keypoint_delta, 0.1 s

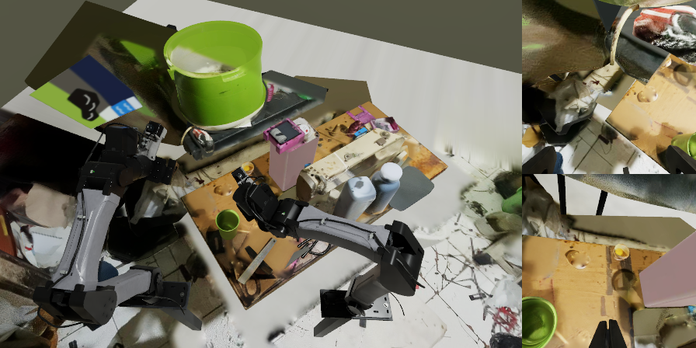R -31 770 451, -26 58 77, 83 -27 49, 4. L -284 684 498, 17 72 67, 94 8 -33, 92. Camera 993, 0 83 56, 100 0 0

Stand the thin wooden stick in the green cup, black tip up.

R480475492442443499433453499 L500500500504501498496500501
